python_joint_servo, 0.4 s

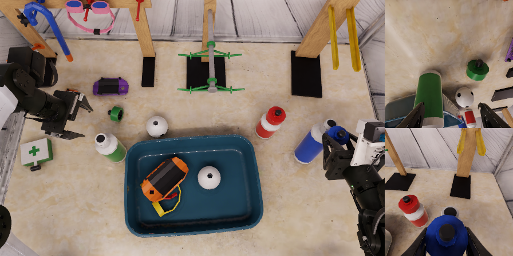R joints -12 56 33 -3 -16 -7, 336 -329 195, 90 9 -42, 9 -100 -2, 46. L joints 6 116 99 -73 20 -71, 394 289 116, 5 -34 -94, 97 -21 13, 71. Camera 154 -4 754, 34 1 -94, 2 -100 0
right.servo_j([-0.204, 0.985, 0.573, -0.051, -0.275, -0.118])
right.gripper.move(0.046)
left.servo_j([0.107, 2.018, 1.735, -1.268, 0.351, -1.236])
left.gripper.move(0.071)

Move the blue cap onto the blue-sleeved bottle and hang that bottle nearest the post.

right.gripper.move(0.031)
left.servo_j([0.038, 2.056, 1.743, -1.083, 0.320, -1.293])
